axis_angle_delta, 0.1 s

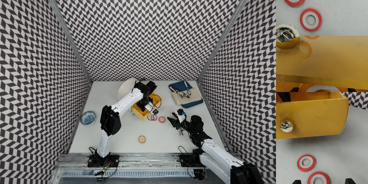R 263 -168 127, 71 63 -31, 65 -76 -3, 51. L 321 17 153, 8 -13 -99, -67 73 -15, 52. Camera -115 65 882, 63 1 -78, 0 -100 -1

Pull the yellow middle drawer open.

right position: 0.0 0.0 0.0; gripper: 5.2
left position: 0.4 -1.0 -1.6; rotation: -0.62 -0.70 0.35 1.0; gripper: 4.7
